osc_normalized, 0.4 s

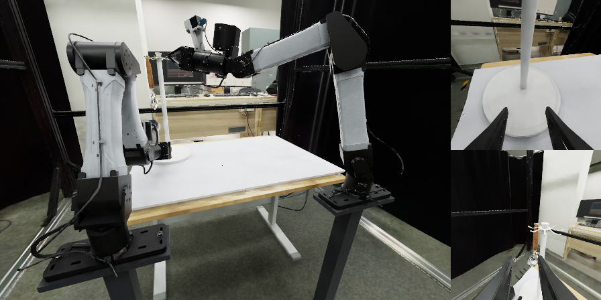R 382 135 404, 68 71 16, 72 -69 0, 39. L 436 215 63, 91 -30 -30, -30 -95 6, 60. Camera -326 180 341, 89 -27 -36, -30 -96 0

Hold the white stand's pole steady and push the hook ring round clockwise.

[0.000, -0.001, -0.002, 0.002, 0.001, -0.007, 0.14, -0.090, 0.032, 0.063, -0.007, -0.001, -0.006, -0.26]
